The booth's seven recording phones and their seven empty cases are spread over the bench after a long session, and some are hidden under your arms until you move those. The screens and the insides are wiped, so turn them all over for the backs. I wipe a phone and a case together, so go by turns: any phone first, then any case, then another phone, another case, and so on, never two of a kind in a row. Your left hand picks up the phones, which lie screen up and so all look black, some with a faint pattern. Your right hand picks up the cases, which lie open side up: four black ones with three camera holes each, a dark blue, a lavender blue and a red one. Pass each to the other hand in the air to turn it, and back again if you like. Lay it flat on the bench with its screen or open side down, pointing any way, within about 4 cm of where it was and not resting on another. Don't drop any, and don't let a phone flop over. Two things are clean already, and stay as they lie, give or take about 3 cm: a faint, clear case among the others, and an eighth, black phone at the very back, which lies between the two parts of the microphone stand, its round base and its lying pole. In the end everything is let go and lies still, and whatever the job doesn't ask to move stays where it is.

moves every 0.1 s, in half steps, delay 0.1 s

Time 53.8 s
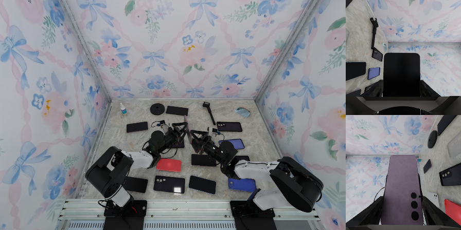C551 R521665354424498565498600500068 L522668370577498564498400499068

R500502500500500500460
R500502500500500500460
R500502500500500500460
L500498500500500500525
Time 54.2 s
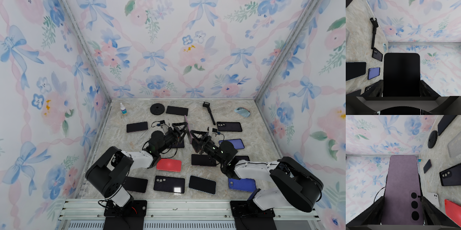C551 R521665354424498565498600500068 L522668370577498564498400499068

L500498500500500500525
L495498495498500500522
R500492498 L490502490
R502486498 L467504469
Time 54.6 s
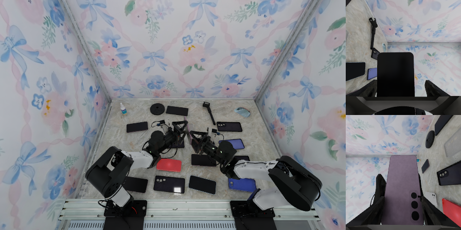C551 R521667354424501566500600499068 L522668370577497564497400499091

R502486498 L445504449
R498488500504498501490 L425496445498498500500
R496488501506498499490 L413492453500494500500
R475490514514494482490 L403486498498484502500
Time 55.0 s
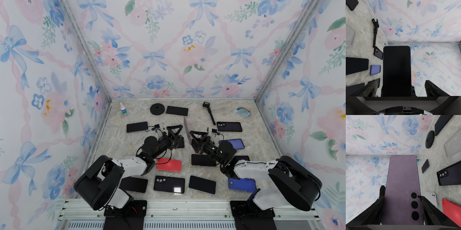C551 R521667354424501566500600499068 L513666363576495565496400497091

R454492526520488467490 L396486531493476505500
R423496542532478447490 L380480565489464504500
R406510547540470428490 L367474577487458504500
R398528542544462417490 L358458573489454502500
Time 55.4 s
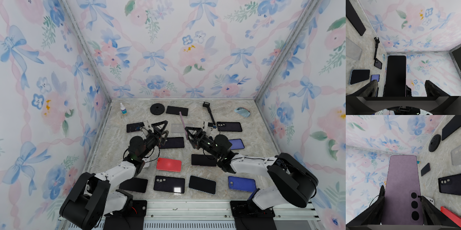C551 R514663360423504563514598512068 L493660369563493577496400495091

R402538532545456411490 L350450563489454502500
R409544519545450413490 L345452544487454502500
R414548512545444415490 L343454532488454500500
R408556515546438419490 L369468514486462499500
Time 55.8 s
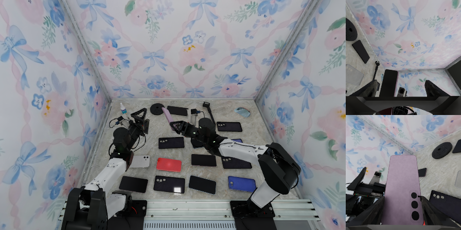C551 R497663368417521552545580540068 L466650381538492592498400493091

R399566520547434421490 L395478505486470499500
R387590526548426428490 L439494501486484497500
R383612525546422429490 L470500498488492498500
R390636512544416437490 L492504499490500498500
